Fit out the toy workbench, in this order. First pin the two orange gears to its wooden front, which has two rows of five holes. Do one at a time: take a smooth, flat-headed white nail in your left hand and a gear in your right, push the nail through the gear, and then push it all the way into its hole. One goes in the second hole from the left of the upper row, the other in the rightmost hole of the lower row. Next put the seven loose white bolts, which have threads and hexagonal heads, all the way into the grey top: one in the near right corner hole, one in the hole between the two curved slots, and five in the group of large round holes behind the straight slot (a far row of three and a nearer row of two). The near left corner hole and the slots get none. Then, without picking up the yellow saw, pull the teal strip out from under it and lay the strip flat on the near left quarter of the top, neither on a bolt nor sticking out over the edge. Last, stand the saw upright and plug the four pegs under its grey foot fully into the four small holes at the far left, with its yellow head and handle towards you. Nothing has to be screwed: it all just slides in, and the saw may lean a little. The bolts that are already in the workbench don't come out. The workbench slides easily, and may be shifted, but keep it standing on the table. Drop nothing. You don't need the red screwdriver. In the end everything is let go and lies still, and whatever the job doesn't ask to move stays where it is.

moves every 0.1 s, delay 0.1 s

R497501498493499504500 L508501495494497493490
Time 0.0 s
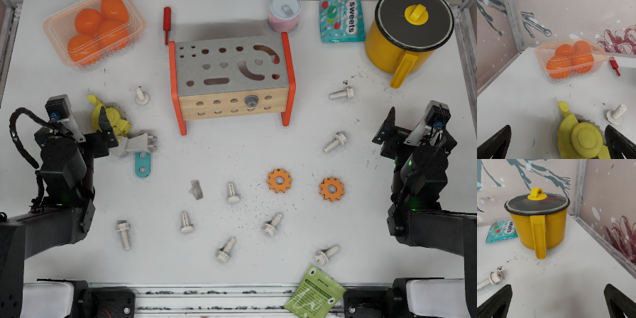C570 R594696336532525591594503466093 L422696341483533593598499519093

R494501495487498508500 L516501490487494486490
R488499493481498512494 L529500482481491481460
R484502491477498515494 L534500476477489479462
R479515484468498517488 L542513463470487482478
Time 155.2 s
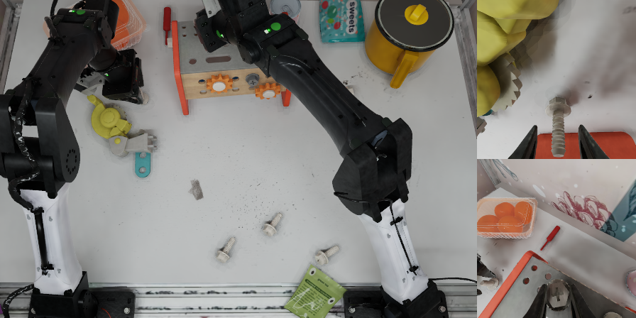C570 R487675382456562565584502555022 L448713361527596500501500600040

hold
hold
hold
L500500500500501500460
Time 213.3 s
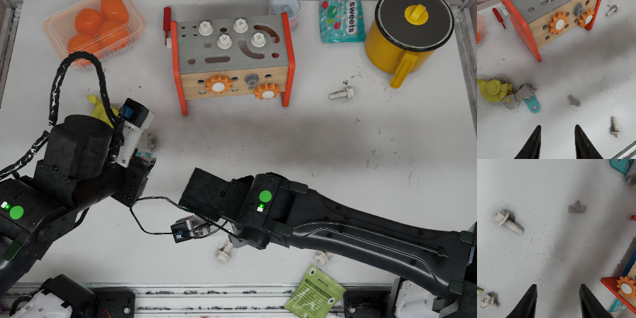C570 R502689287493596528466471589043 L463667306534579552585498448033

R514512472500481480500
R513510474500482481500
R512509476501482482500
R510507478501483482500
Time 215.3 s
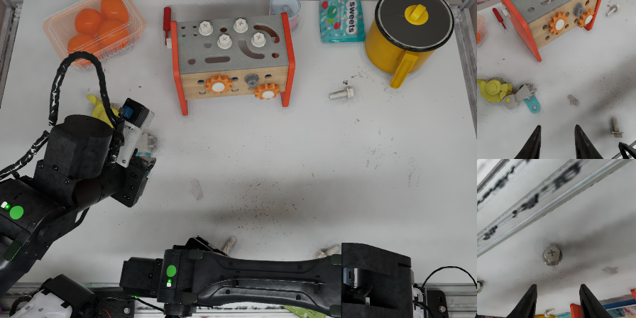C570 R492706269516594531418495557043 L463667306534579552585498448033

R515499497501497492500
R516498497501497492500
R516498497501497492500
R516498497501497491500
R517498497501497491500
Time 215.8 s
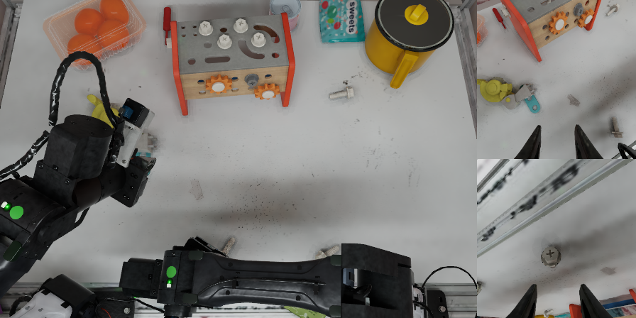C570 R492706269515594531418495557043 L463667306534579552585498448033

R516498497501497491500
R516498497501497491500
R517498497501497491500
R517498497501497491500
R516498497501497491500
R516499498501497491500
R516501498501497491500
R515503498501497491500
R515504498501498491500
R515505498501498491500
R516505499501498492500
R515505499501498492500
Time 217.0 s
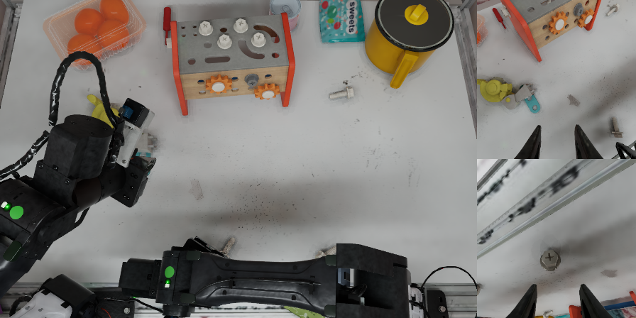C570 R491708269516594531418495557043 L463667306534579552585498448033

R516505499501498492500
R514504500501498492500
R515505500501499491500
R515505500501499491500
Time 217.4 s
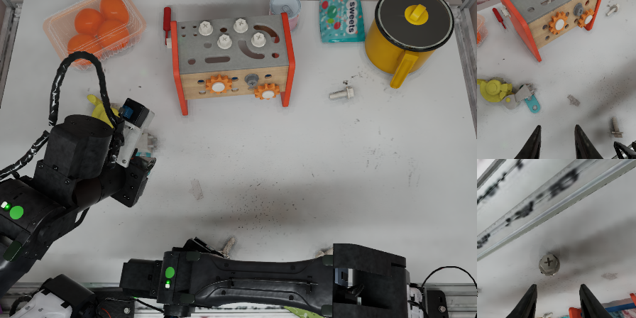C570 R491709269515594531418495557043 L463667306534579552585498448033

R516505500501499491500
R515504501501499492500
R515504501501499492500
R516505501501499492500
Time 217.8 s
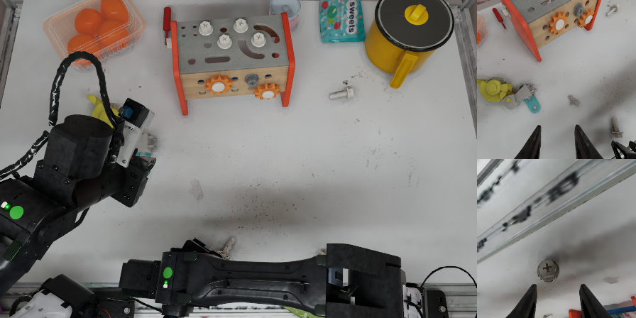C570 R490711269515594531418495557043 L463667306534579552585498448033

R516506500501499491500
R516505501501499491500
R516505501501499492500
R516504501501499492500
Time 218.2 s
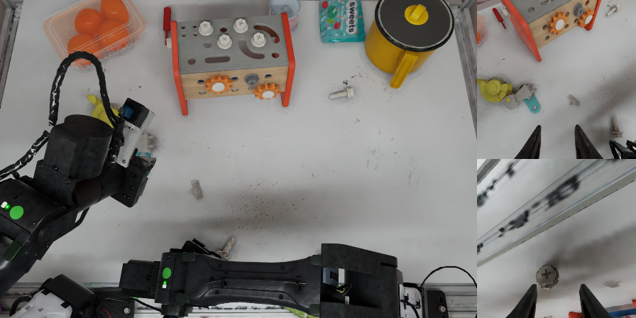C570 R490713269516594531418495557043 L463667306534579552585498448033

R516504501501499492500
R516504501501499492500
R517505501501499491500
R518505500501499491500
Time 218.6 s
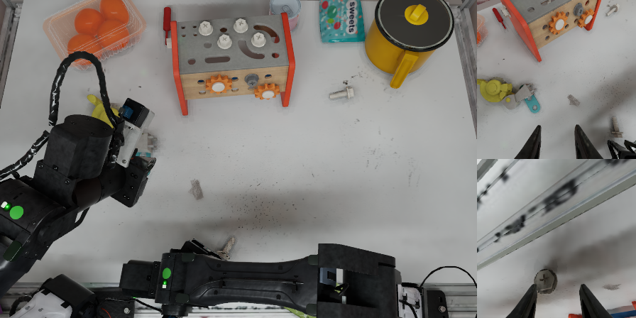C570 R489714269515594531418495557043 L463667306534579552585498448033

R518505500501499491500
R518504500501499492500
R517503501501499492500
R517503501501499492500
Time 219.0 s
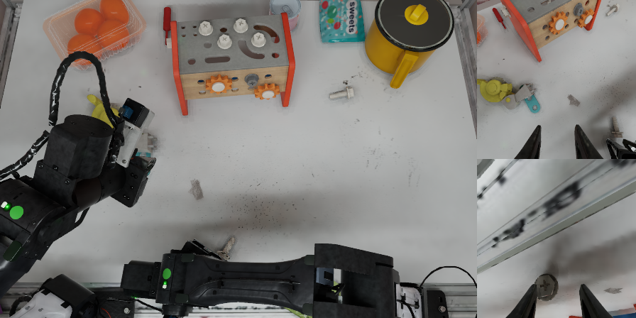C570 R490716269516594531418495557043 L463667306534579552585498448033

R517503501501499492500
R518503501501499491500
R518504500501499491500
R518503501501499491500
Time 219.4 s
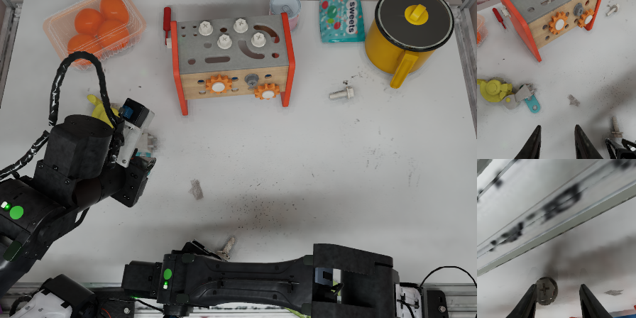C570 R489717269515594531418495557043 L463667306534579552585498448033

R518503501501499491500
R518502501501499491500
R518502501501499491500
R518502501501499491500
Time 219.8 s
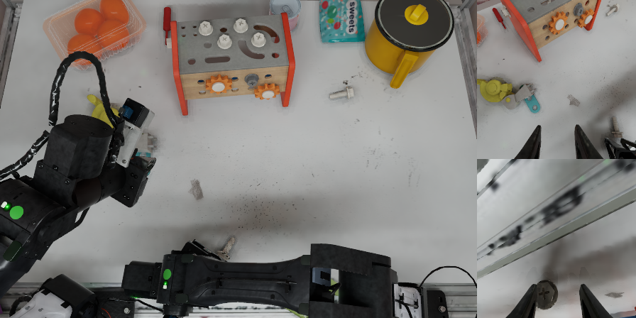C570 R489718269515594531418494557043 L463667306534579552585498448033

R518502501501499491500
R519502501501499491500
R519502501501499491500
R519502501501499491500
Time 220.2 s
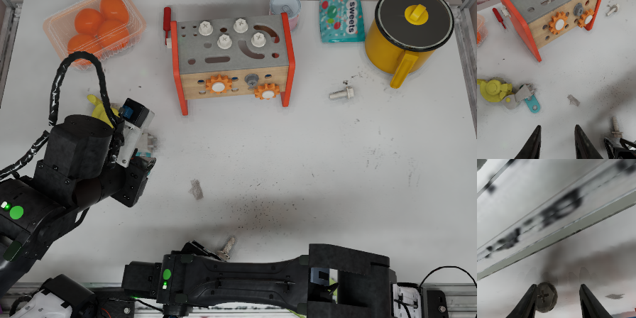C570 R489718269515594531418495557043 L463667306534579552585498448033

R518502501501499491500
R518502501501499491500
R519501501501499491500
R519500501501499491500
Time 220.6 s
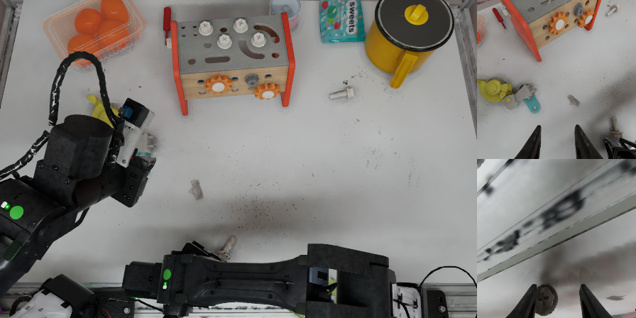C570 R489719269515594531418494557043 L463667306534579552585498448033

R519500501501499491500
R518499501501499491500
R518499501501499491500
R518499501501499491500
R518499501501499491500
R518499501501499491500
R518499500501499492500
R516499500500499493500
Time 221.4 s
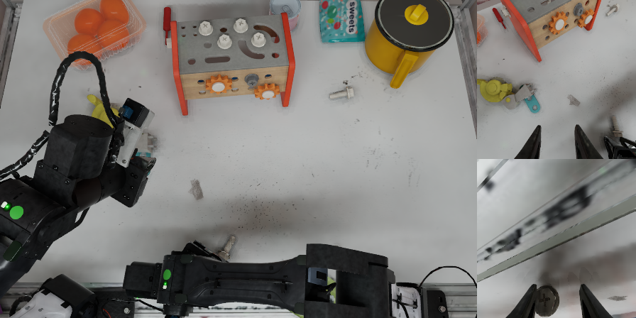C570 R491719270518593532418496557043 L463667306534579552585498448033

R512499499500499494500
R508498499500500496500
R507498499500500497500
R506498499
